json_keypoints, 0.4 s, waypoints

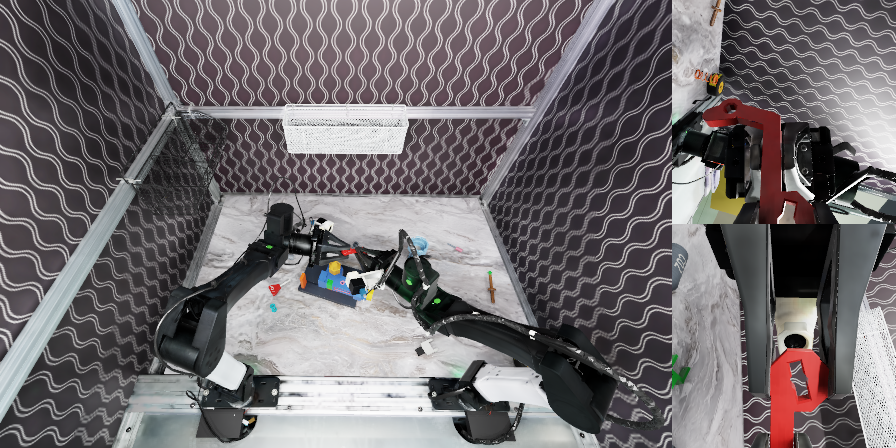R 298 -12 252, 69 72 -11, 29 -13 95, 12. L 294 30 267, -9 -99 -12, 28 -14 95, 25. Camera -104 45 890, 62 1 -79, 1 -100 0
{"right": {"points": [214.8, -97.4, 265.0, 293.1, -9.4, 236.8, 302.2, -13.7, 267.1]}, "left": {"points": [304.8, 148.7, 280.6, 300.3, 26.9, 288.2, 287.4, 33.1, 245.0]}}

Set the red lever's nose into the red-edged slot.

{"right": {"points": [179.0, -134.0, 270.4, 254.8, -44.9, 234.0, 269.0, -51.6, 281.2]}, "left": {"points": [304.8, 148.7, 280.6, 296.7, 28.6, 276.1, 291.0, 31.4, 257.1]}}
